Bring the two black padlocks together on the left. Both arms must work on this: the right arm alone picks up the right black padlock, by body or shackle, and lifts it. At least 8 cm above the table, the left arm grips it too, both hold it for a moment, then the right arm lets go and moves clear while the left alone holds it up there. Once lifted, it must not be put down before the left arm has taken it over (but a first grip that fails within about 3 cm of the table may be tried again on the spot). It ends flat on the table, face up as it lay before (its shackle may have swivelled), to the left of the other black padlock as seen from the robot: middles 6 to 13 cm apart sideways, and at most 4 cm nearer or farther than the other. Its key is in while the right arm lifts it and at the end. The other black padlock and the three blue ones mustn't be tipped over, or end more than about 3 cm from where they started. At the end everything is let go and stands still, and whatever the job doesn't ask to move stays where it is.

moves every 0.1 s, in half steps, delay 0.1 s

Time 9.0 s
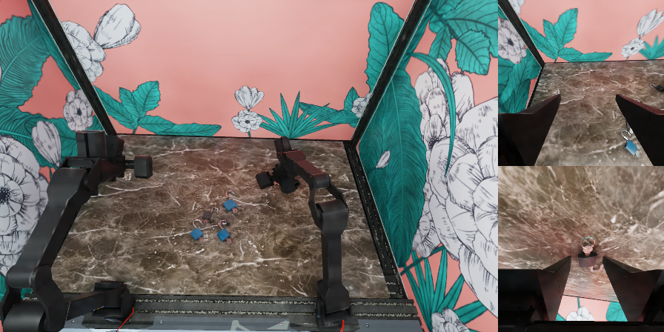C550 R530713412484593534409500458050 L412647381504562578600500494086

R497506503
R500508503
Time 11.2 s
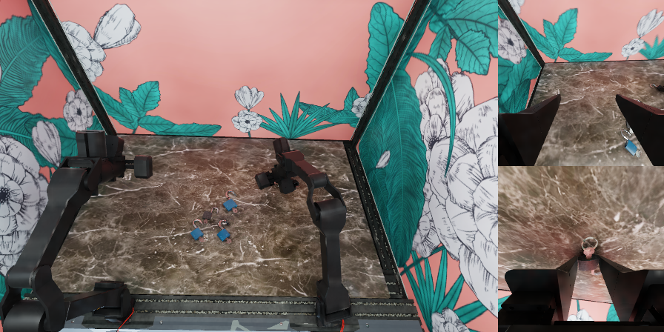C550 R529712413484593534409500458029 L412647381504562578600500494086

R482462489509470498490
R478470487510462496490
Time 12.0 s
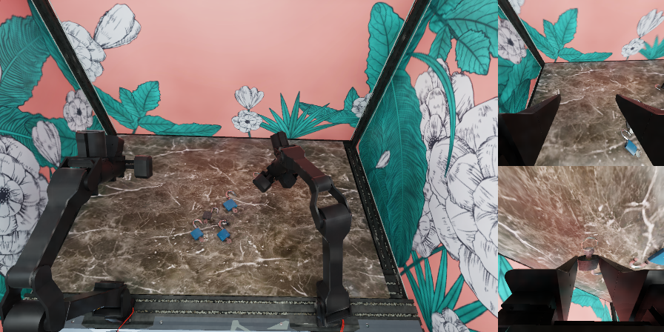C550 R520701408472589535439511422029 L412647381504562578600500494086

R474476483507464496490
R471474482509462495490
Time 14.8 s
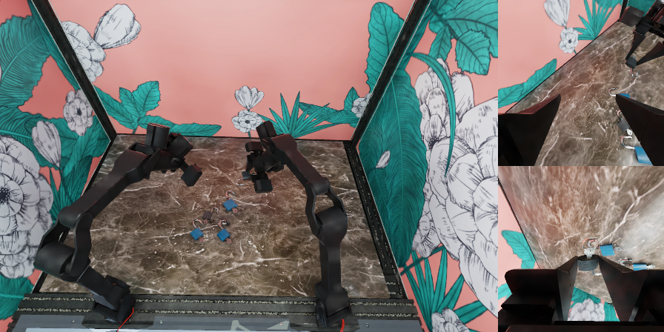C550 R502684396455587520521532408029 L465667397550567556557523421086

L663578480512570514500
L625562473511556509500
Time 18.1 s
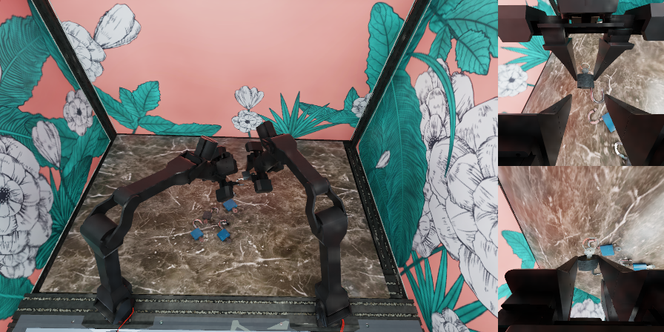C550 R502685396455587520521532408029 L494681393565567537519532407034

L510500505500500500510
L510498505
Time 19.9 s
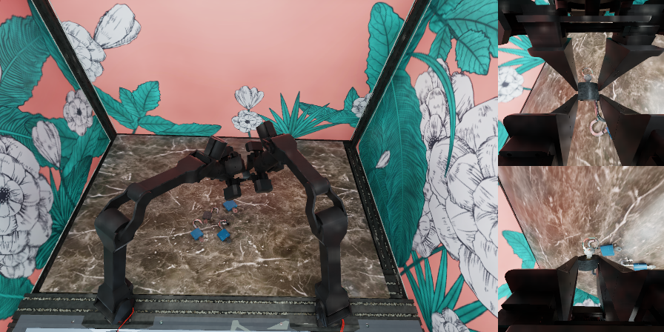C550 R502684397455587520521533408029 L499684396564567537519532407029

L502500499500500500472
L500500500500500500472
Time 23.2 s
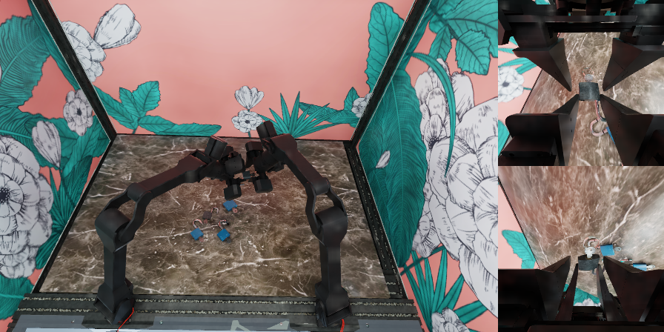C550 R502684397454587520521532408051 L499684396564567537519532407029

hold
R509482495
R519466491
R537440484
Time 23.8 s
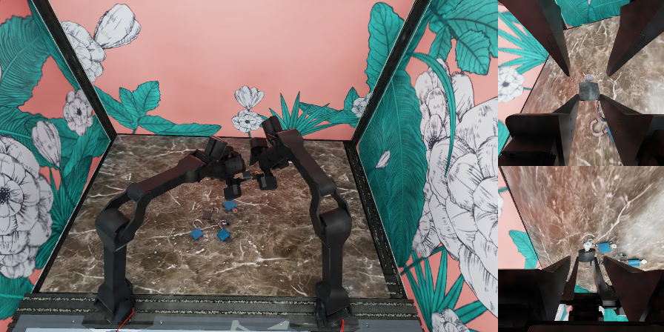C550 R508674394455587520520532407051 L499684396564567537519532407029

R566436463502502496500
R570440465502502496500
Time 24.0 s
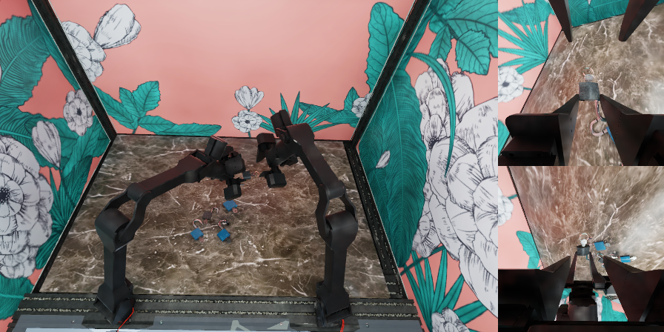C550 R515667390456587521520532407051 L499684396564567537519532407029

R569440464502502496500
R560452469
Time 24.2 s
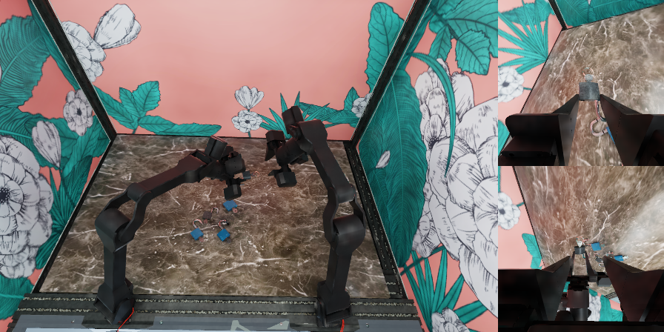C550 R522661387458588521520532407051 L499684396564567537519532407029

R549460473502500496500
R525480486
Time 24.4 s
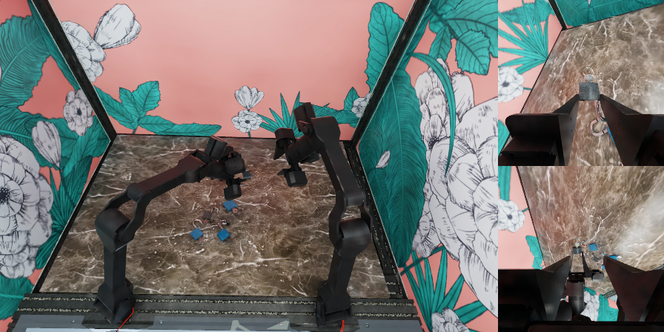C550 R527657384458588522520532407051 L499684396564567537519532407029

R509492495
hold
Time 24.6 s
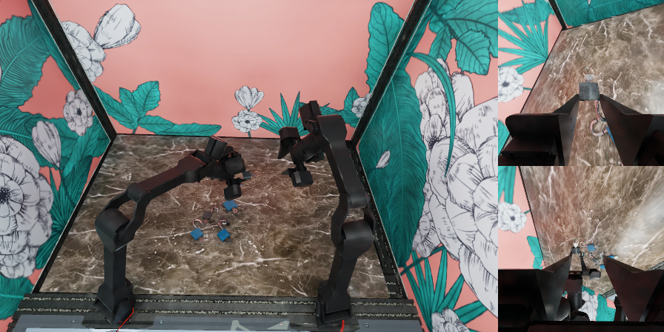C550 R528656384459588522520533408051 L499684396564567537519532407029

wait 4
L494504500
L480504499497494500490
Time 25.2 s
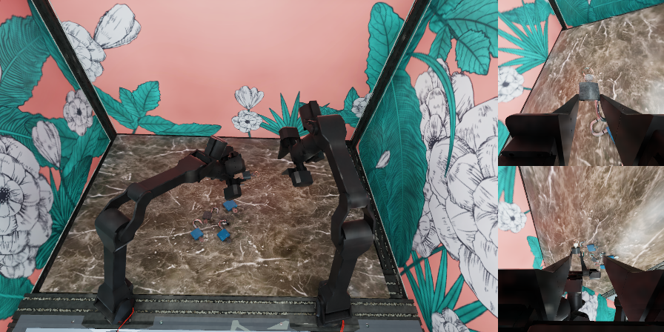C550 R528656384459588522520533408051 L499684396564567536519532407029

L462510499493488498490
L444512496492482497490
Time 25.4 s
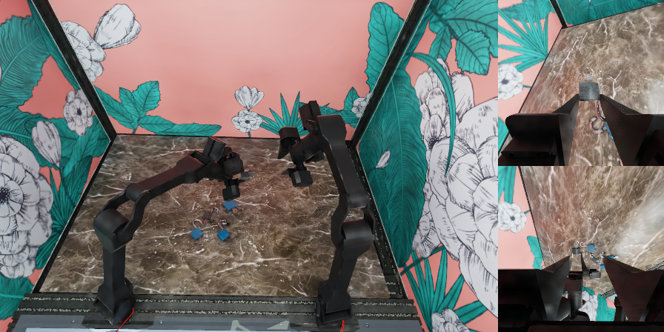C550 R528656384459588522520533408051 L496685396563568537523530407029

L427518492490476495490
L414522487489472494490
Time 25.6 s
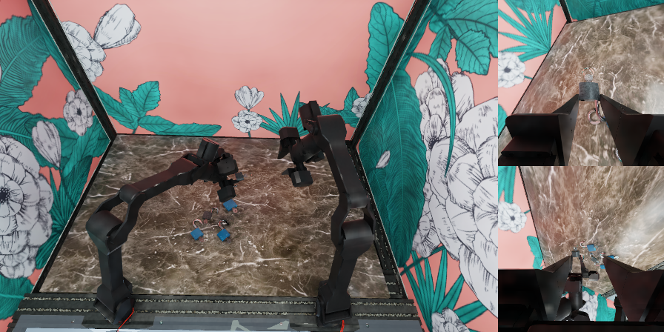C550 R528656384459588522520533408051 L488687395561568540531527409029

L405528479488468492490
L398534472488466492490
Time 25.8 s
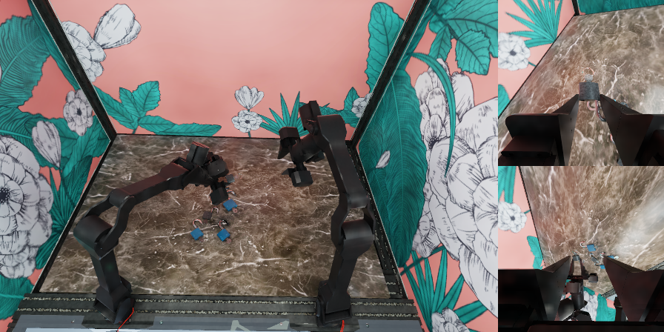C550 R528656384459588522520533408051 L479689393558569544541522412029

L395540465486464493490
L398542456486464491490
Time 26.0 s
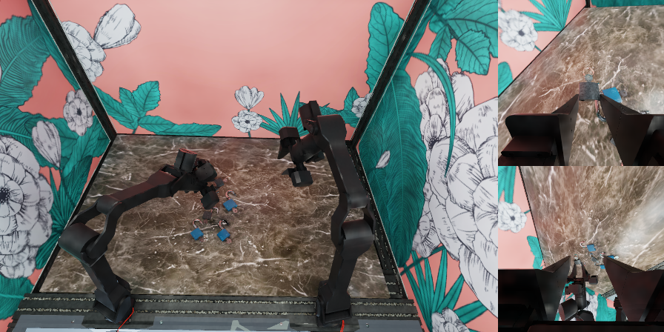C550 R528656384459588522520533408051 L468692390554569548553517417029

L401544451488464489490
L407548446488464489490
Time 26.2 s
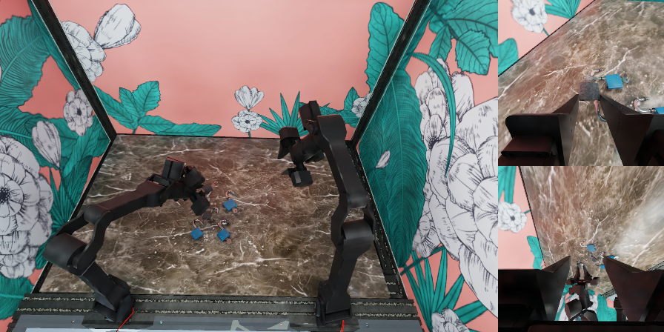C550 R528656384459588522520533408051 L458697385550570552564511424029

L417546445489466491490
L424544447491468492490
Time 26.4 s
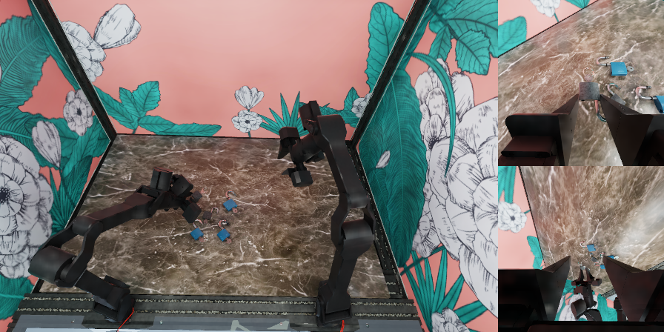C550 R528656384459588522520533408051 L449701379545570555573506432029

L437540452492472491490
L452534457493478492490
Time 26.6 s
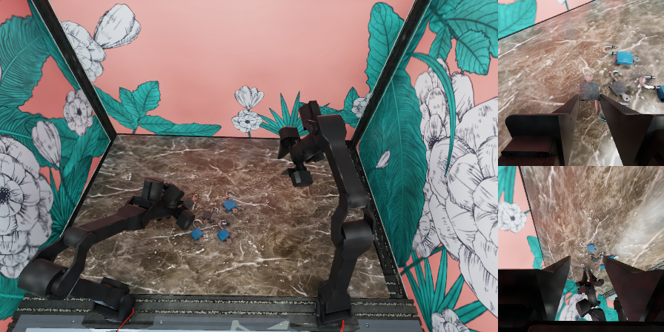C550 R528656384459588522520533408051 L443705374541571557580503440029

L464524468496484495490
L480516480497492497490
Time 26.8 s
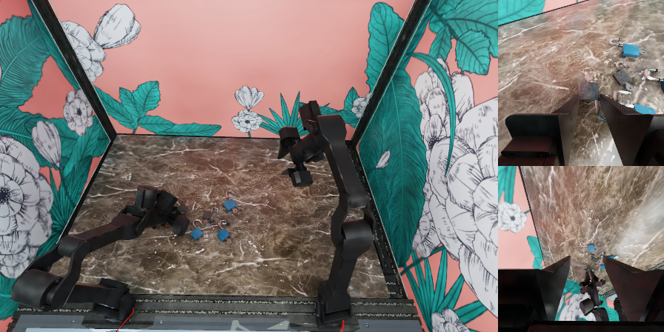C550 R528656384459588522520533408051 L439708370539571559583500445029

L492506491
hold
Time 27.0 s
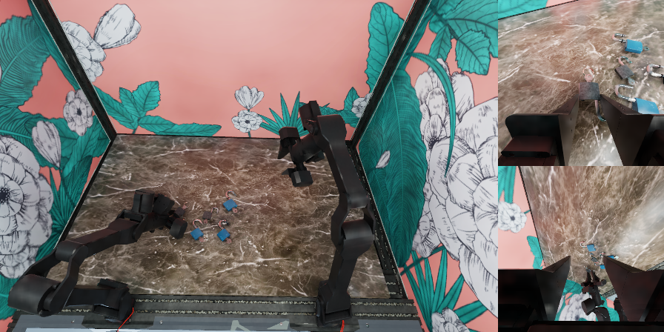C550 R528656384459588522520533408051 L438708369538571559584500446029

hold
hold
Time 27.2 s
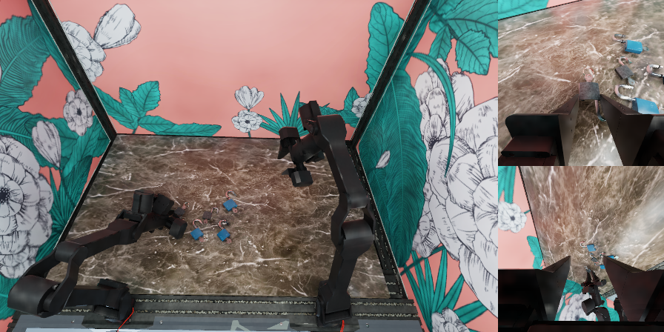C550 R528656384459588522520533408051 L438708369539571559584500446029

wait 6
L498506501
L500508503
L500508503
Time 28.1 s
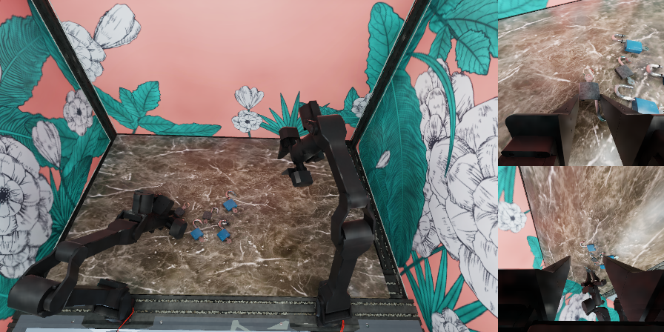C550 R528656384459588522520533408051 L438709369539571559584499446029

L500510503
L501512502
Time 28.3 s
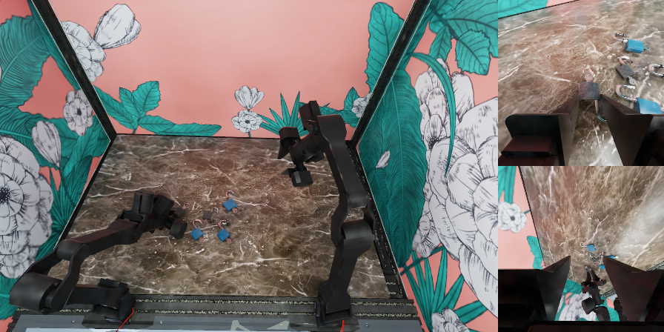C550 R528656384459588522520533408051 L438710370539571559584499446029

L501508502
L500508503
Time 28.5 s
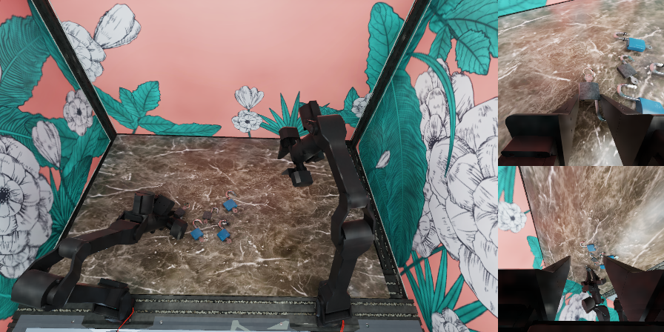C550 R528656384459588522520533408051 L438711370539571559584499446029

L500510503
L500510503
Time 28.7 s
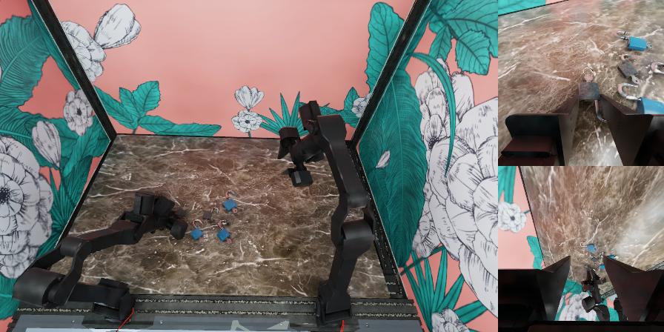C550 R528656384459588522520533408051 L438711370539571559584499446029

L500508503
L500508500
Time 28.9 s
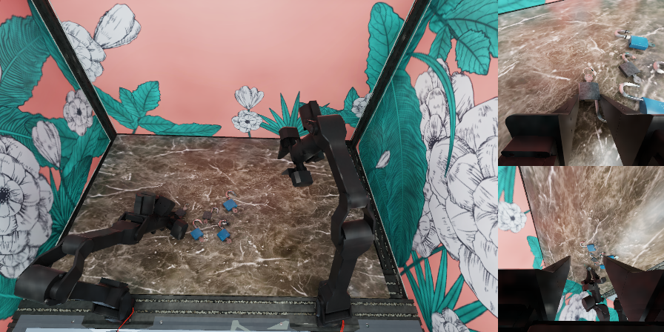C550 R528656384459588522520533408051 L438712370539571559584499446029

L500506500
L500508500
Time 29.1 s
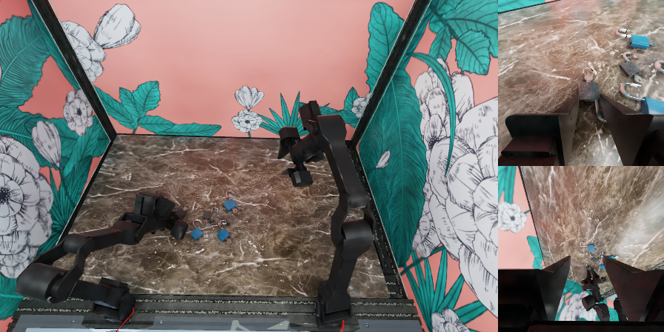C550 R528656384459588522520533408051 L438713370539571559584499446029

L500508500
L500508500
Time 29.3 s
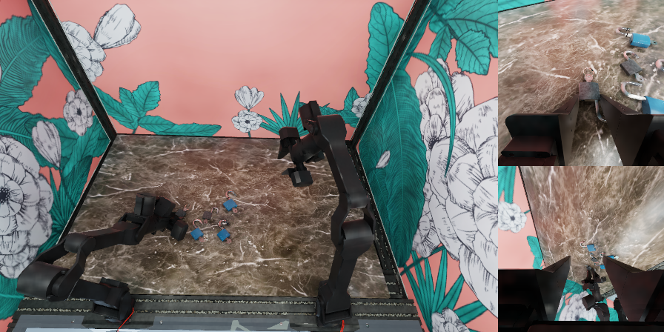C550 R528656384459588522520533408051 L438714370539571559584499446029

L500508500
L500508500
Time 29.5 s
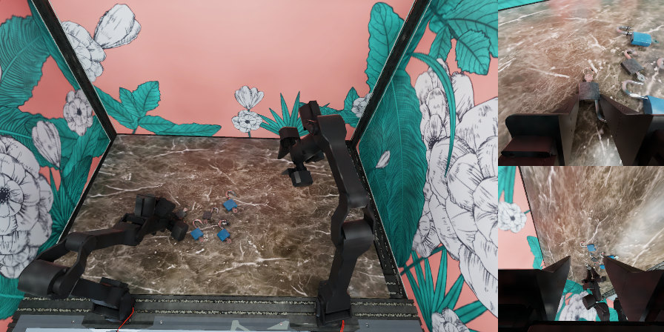C550 R528656384459588522520533408051 L438715370539571559584499446029

L498508501
L498508501
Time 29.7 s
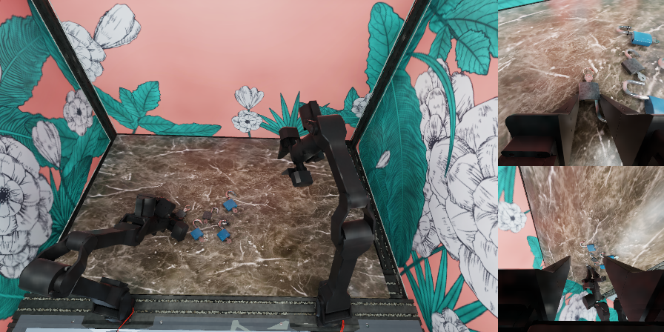C550 R528656384459588522520533408051 L438715370539570560584499446029

L500500500
L500500500
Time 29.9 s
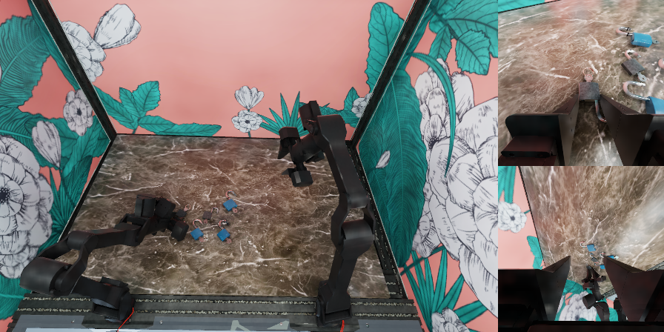C550 R528656384459588522520533408051 L438715371539570560584499446029

hold
L499504498
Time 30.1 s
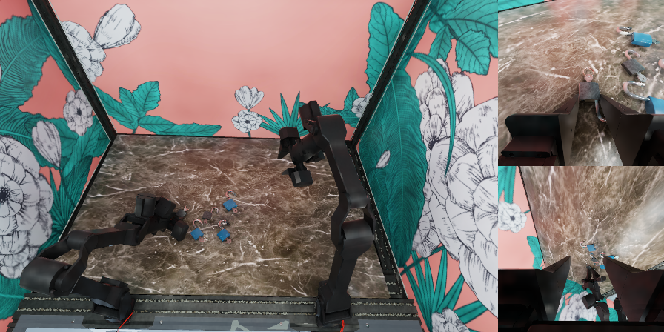C550 R528656384459588522520533408051 L438715370539570560584499446029

L502502499500500500516
L503502497500500500516
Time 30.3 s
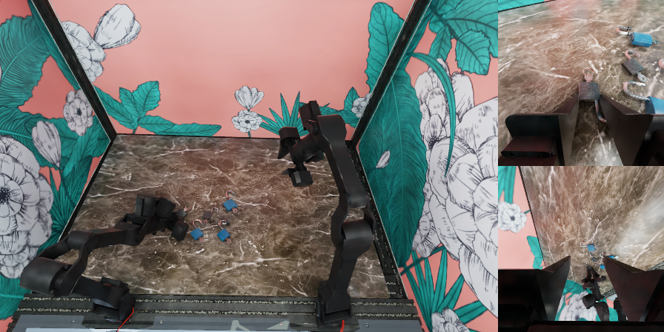C550 R528656384459588522520533408051 L438715370539570560584499446029

L502488496500500500515
L499474498
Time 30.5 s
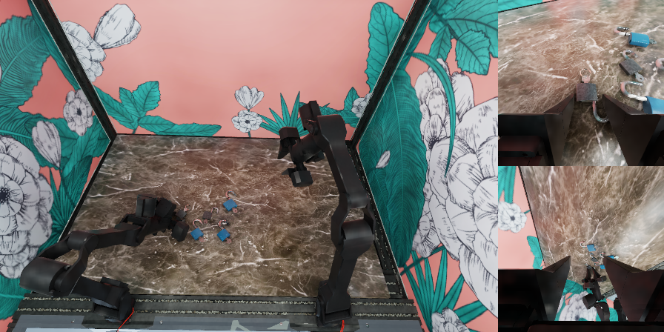C550 R528656384459588522520533408051 L439714370540570559584499445045

L496444495
L493420492
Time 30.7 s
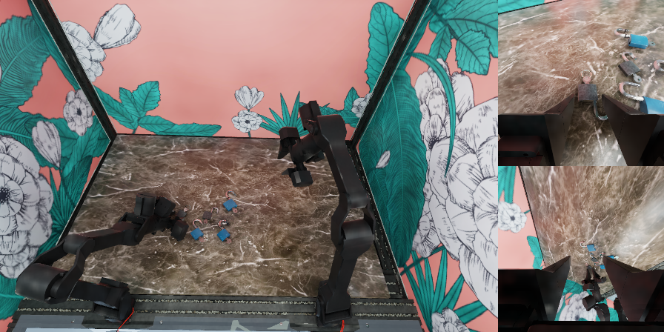C550 R528656384459588522520533408051 L438709370539570560584500446043

L488404484
L485402476
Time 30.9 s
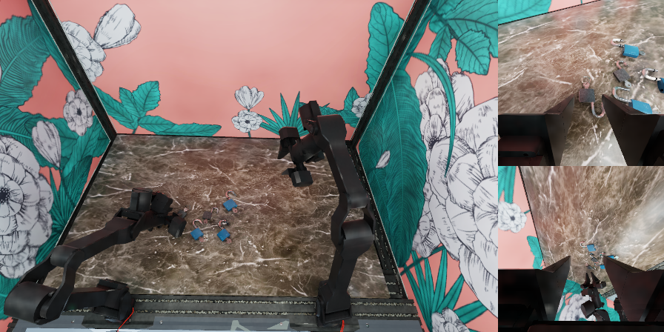C550 R528656384459588522520533408051 L437700369539570560584499446043

L483418475
L486432478
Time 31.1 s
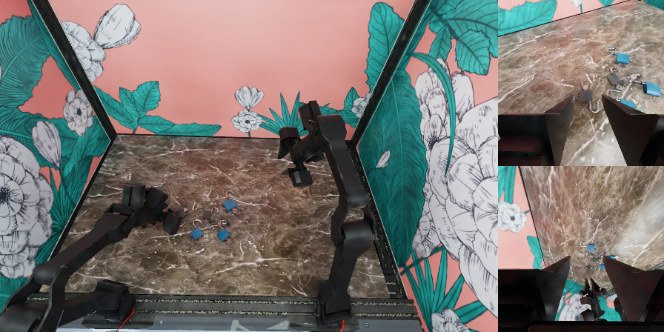C550 R528656384459588522520533408051 L435691366539570560584499446043

L492464488
L497486497
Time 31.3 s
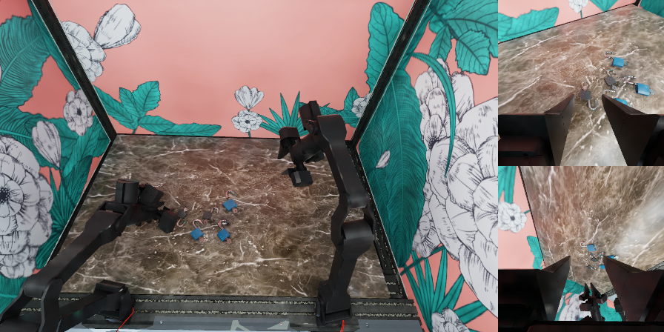C550 R528656384459588522520533408051 L434687365539570560584499446043

hold
hold
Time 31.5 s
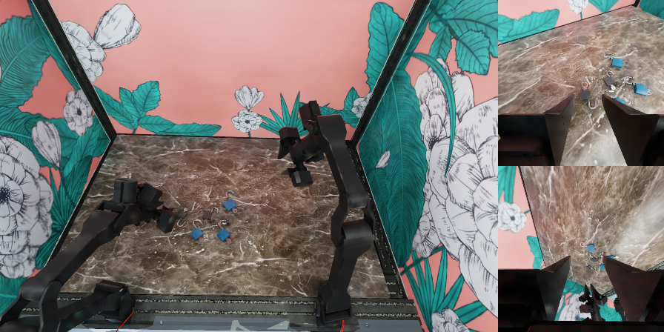C550 R528656384459588522520533408051 L434687365539570560584499446043

hold
hold
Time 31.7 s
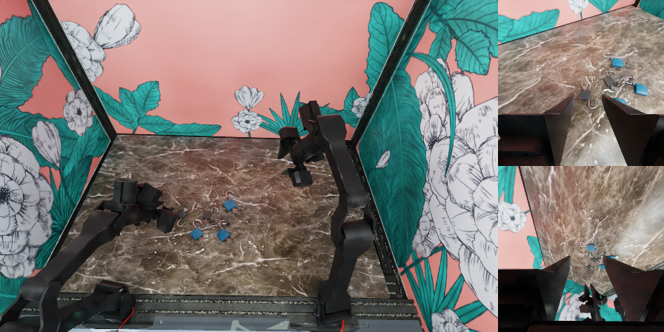C550 R528656384459588522520533408051 L434687365539570560584499446043

hold
hold
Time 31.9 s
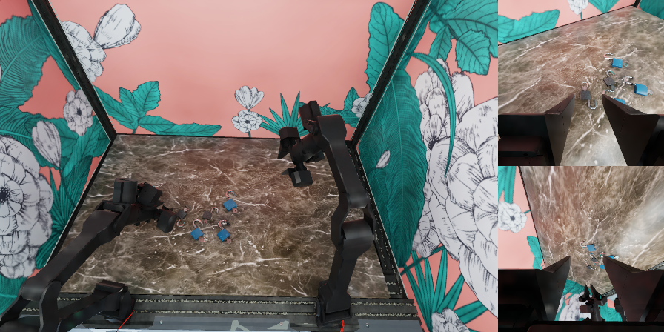C550 R528656384459588522520533408051 L434687365539570560584499446043

hold
hold
